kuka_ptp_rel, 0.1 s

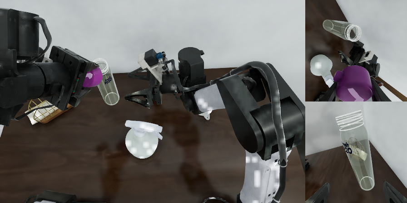R joints 22 119 51 48 -65 -4, 342 76 112, 2 99 -13, 97 -5 -24, 81. L joints -8 65 76 -64 17 -72, 266 142 285, 53 -37 -76, 66 -38 64, 48. Camera 3 1 720, 43 2 -90, 1 -100 -1

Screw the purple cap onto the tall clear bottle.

R: PTP_REL {A1 0.22, A2 0.99, A3 0.20, A4 0.71, A5 0.21, A6 -0.95}
R: GRIP(82.4)
L: PTP_REL {A1 -0.64, A2 2.97, A3 3.39, A4 -4.05, A5 -2.65, A6 -3.44}
L: GRIP(37.8)
